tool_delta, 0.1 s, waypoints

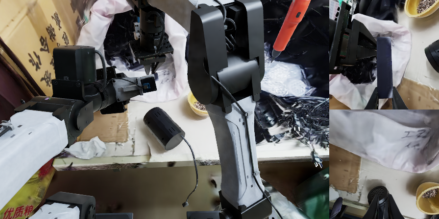R -38 411 473, -8 99 6, 93 5 36, 15. L -92 386 392, 35 50 79, 20 79 -58, 20. Camera 552, 1 78 62, 100 -1 0

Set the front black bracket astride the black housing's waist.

R497511466499499500501 L500499500500500499480
